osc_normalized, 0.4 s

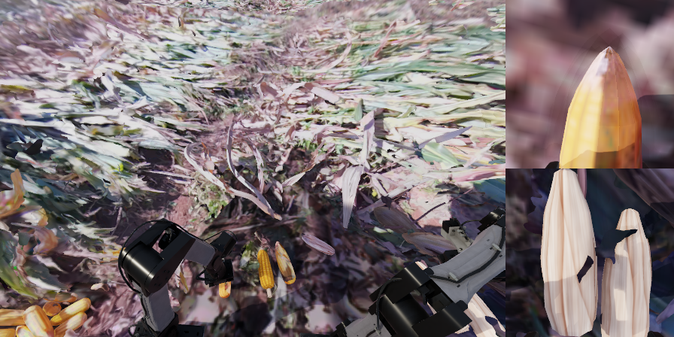R 142 -529 407, 3 -23 -97, 2 -97 23, 68. L 206 116 101, 4 -15 -99, 25 -96 15, 43. Camera -113 -19 1023, 70 5 -71, 6 -100 -1

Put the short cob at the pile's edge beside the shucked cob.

[0.000, 0.000, 0.000, 0.000, 0.000, 0.000, -0.47, 0.000, 0.000, -0.052, 0.021, 0.043, -0.006, 0.35]
